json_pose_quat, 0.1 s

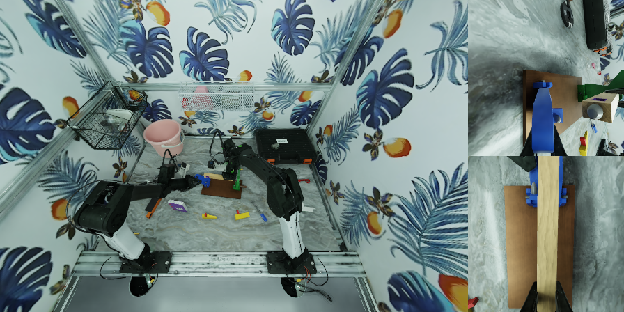R 373 -19 97, 4 34 -94, 99 -13 0, 16. L 366 132 53, 41 -73 -54, -8 -62 78, 12. Camera -56 -61 808, 63 0 -78, 0 -100 0
{"right": {"position": [0.373, -0.019, 0.097], "rotation": [0.117, -0.740, -0.650, -0.130], "gripper": 0.016}, "left": {"position": [0.366, 0.132, 0.053], "rotation": [0.433, 0.876, 0.058, 0.204], "gripper": 0.012}}

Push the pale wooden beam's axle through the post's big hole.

{"right": {"position": [0.372, -0.017, 0.095], "rotation": [0.115, -0.737, -0.653, -0.134], "gripper": 0.000}, "left": {"rotation": [0.433, 0.876, 0.058, 0.205], "gripper": 0.000}}
